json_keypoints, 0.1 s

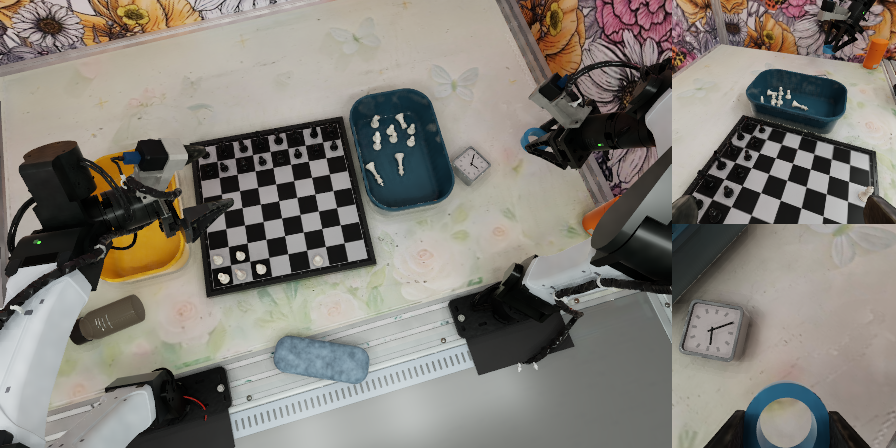R 259 -439 95, 45 35 -82, 57 -82 -4, 47. L 282 121 219, 24 -93 -29, -97 -25 2, 91. Camera -3 14 792, 28 -8 -96, -27 -96 0
{"right": {"points": [205.5, -481.0, 193.6, 240.0, -411.5, 96.2, 278.4, -466.1, 93.7]}, "left": {"points": [253.5, 232.8, 253.6, 228.2, 107.3, 220.5, 335.7, 135.6, 217.7]}}

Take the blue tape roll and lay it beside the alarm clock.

{"right": {"points": [222.7, -471.0, 173.9, 254.9, -409.3, 75.6, 272.5, -422.9, 75.3]}, "left": {"points": [253.5, 232.7, 253.5, 227.6, 107.1, 220.4, 336.1, 135.7, 217.5]}}
